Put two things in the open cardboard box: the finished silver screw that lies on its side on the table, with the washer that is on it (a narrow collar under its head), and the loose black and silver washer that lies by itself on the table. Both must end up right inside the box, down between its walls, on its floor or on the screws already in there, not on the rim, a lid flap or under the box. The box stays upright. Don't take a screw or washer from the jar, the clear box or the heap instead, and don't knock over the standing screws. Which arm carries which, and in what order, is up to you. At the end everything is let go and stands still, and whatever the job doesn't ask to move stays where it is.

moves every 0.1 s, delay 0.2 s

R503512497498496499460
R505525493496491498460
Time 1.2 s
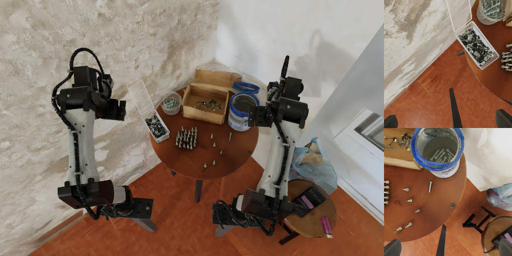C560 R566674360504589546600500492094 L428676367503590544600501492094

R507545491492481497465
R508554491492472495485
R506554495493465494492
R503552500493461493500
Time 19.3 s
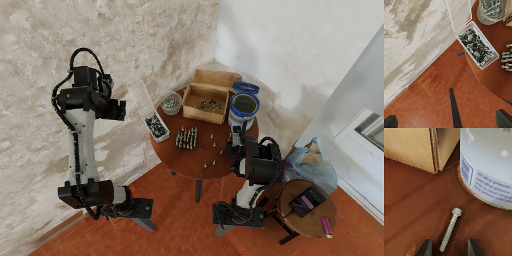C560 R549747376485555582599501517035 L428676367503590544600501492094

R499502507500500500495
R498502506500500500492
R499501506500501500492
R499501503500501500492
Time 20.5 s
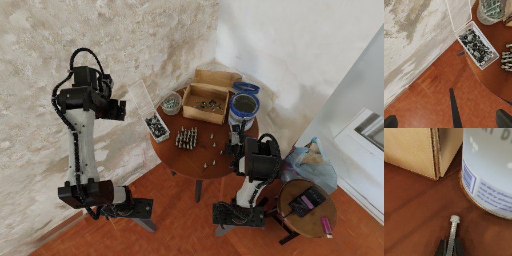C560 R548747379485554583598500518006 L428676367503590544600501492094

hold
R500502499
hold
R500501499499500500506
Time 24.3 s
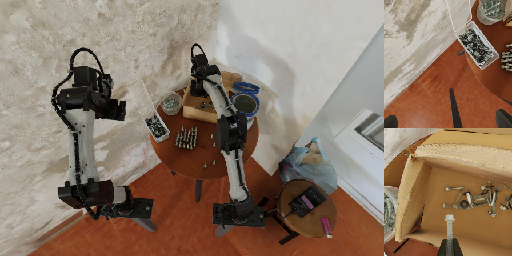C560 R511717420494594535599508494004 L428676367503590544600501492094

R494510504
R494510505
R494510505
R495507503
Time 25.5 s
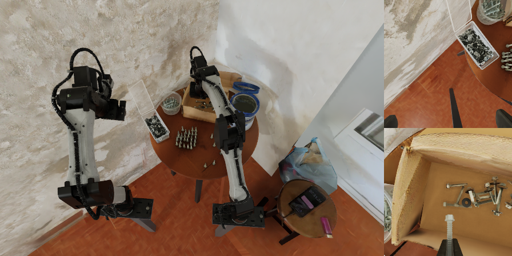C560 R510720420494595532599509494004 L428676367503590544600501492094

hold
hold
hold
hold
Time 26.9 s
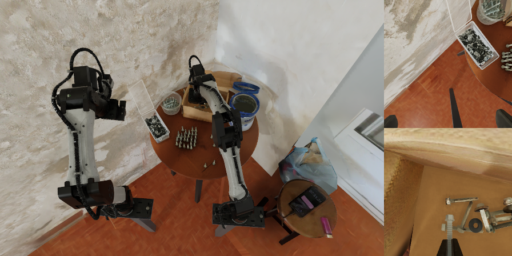C560 R509736424493595531599509494004 L428676367503590544600501492094

R507514496496500499520
R507514495496500498520
R507512496496500498513
R507510496497500499500
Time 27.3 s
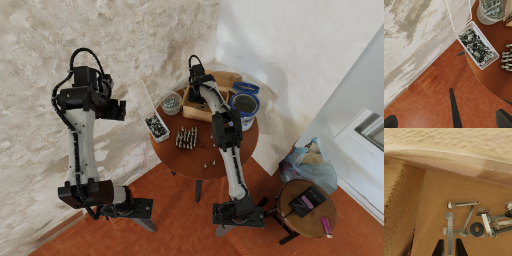C560 R508736425493594532599510494011 L428676367503590544600501492094

R507508496497500499500
R506505497
R503501499
R500500498
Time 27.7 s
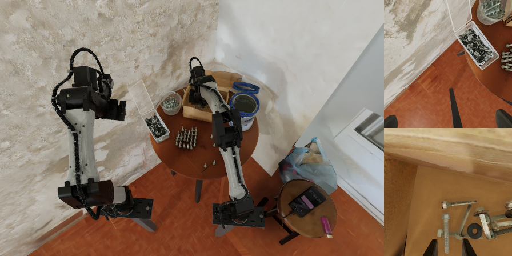C560 R510739424493595530599509493023 L428676367503590544600501492094

R499500498
R499500498
R499500498
R499500498
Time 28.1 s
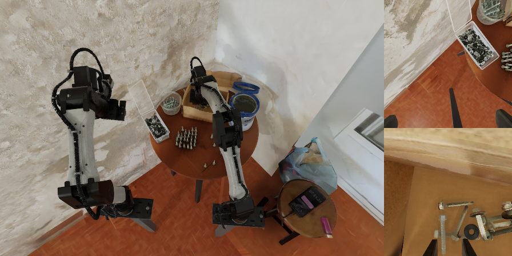C560 R510739424494595530599509493023 L428676367503590544600501492094

R499500498
R499500498
hold
hold
hold
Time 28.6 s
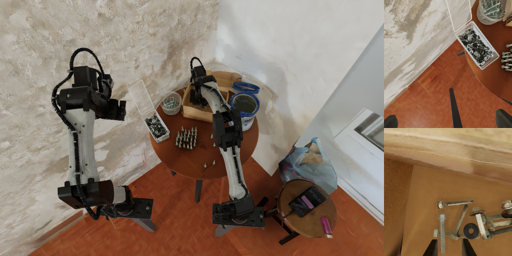C560 R510740424494595529599509493023 L428676367503590544600501492094

R499488497
R499476495
R498454493
R497433492
R499418488504501501526
R502417478502501500526
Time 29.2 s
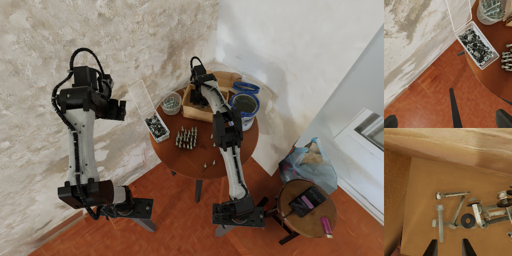C560 R511738422495596526599507493023 L428676367503590544600501492094

R506431465499501500514
R508443459
R508462461
R505468470
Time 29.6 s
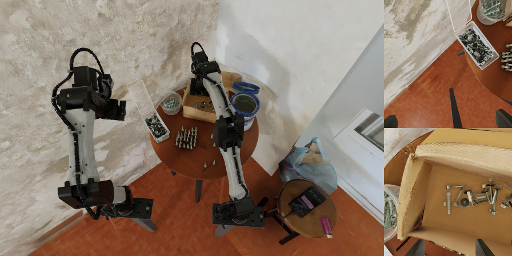C560 R511716421493595531599509494049 L428676367503590544600501492094

R501473485504501502500
R498477493505501502500
R496479498506501502500
R496478499506501502500
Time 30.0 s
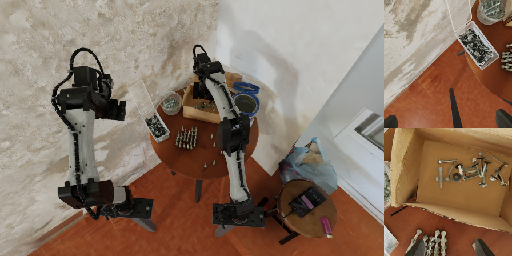C560 R514711410495597524600507493049 L428676367503590544600501492094

R496478499506501502500
R496477500507501502500
R497479500506501502500
R498484502505501502500
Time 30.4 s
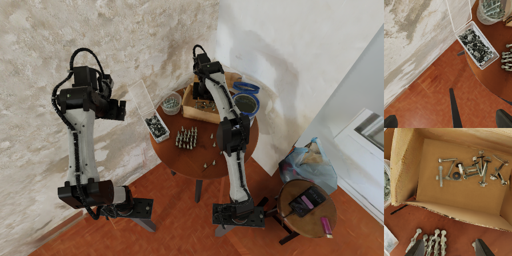C560 R514711410495597524600507494049 L428676367503590544600501492094

R499493504504501501500
R500500504
R500502503
R501501502
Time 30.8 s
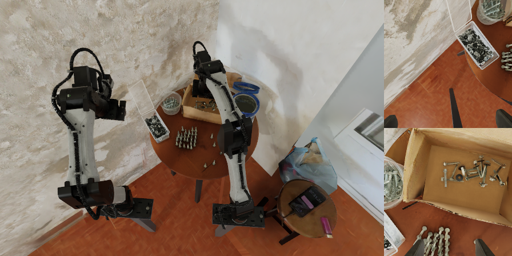C560 R513706409494596529599509493049 L428676367503590544600501492094

hold
hold
hold
hold
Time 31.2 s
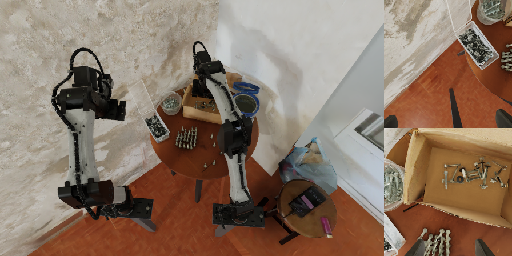C560 R513706410493595529599509493049 L428676367503590544600501492094

hold
hold
hold
hold
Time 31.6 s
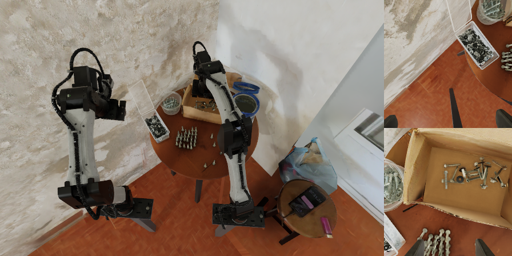C560 R513706410493595529599509493049 L428676367503590544600501492094

hold
hold
hold
hold
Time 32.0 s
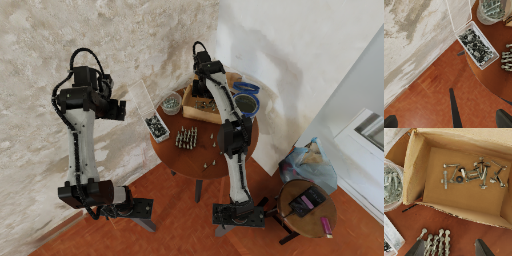C560 R513706410494595529599509493049 L428676367503590544600501492094

hold
hold
hold
hold
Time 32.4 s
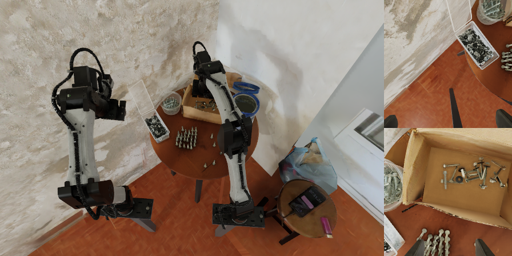C560 R513706410494595529599509493049 L428676367503590544600501492094

done
